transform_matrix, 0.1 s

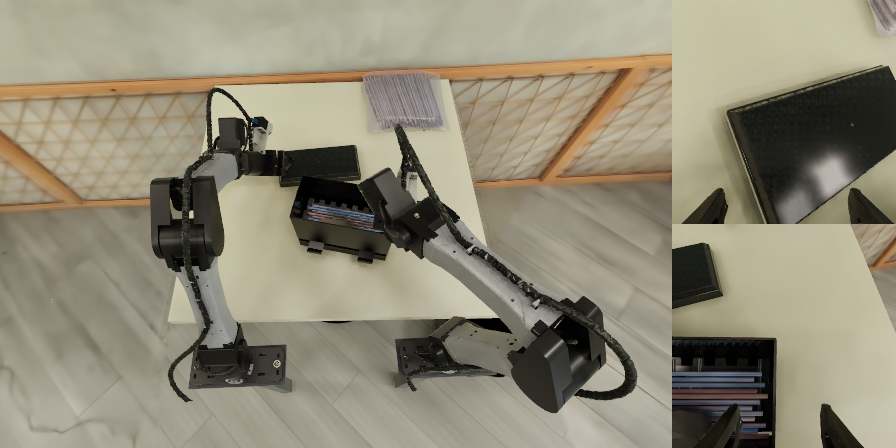R 284 -144 180, 63 -19 -76, -25 -97 3, 53. L 512 145 66, 51 -48 -71, -32 -88 36, 78. Camera -102 -1 859, 47 0 -89, -4 -100 -2
right matrix: 0.738 -0.250 0.627 0.284 -0.169 -0.968 -0.188 -0.144 0.654 0.032 -0.756 0.180; gripper: 0.053
left matrix: 0.795 -0.323 0.514 0.512 -0.044 -0.875 -0.482 0.145 0.605 0.360 -0.710 0.066; gripper: 0.078

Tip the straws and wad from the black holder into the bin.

right matrix: 0.727 -0.246 0.640 0.297 -0.176 -0.969 -0.173 -0.142 0.663 0.013 -0.748 0.156; gripper: 0.052
